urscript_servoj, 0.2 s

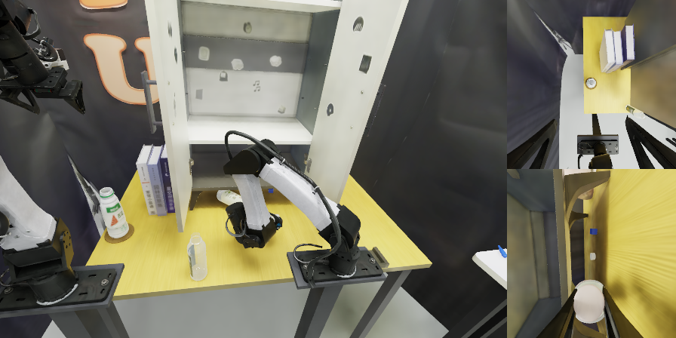R joints 47 157 43 80 63 115, 348 -155 85, 91 -32 -25, -26 1 -97, 31. L joints 14 78 98 -85 7 12, 272 357 494, 45 -2 -89, 0 -100 2, 92. Camera -320 -18 683, 84 -15 -52, -14 -99 7
servoj([0.8237, 2.7360, 0.7590, 1.4047, 1.1045, 2.0071]) # right
rq_move(169) # right
servoj([0.2370, 1.3541, 1.7161, -1.4890, 0.1287, 0.2087]) # left
rq_move(0) # left

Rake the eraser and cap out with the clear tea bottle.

servoj([0.7482, 2.8104, 0.8536, 1.4184, 1.2237, 2.0280]) # right
rq_move(255) # right
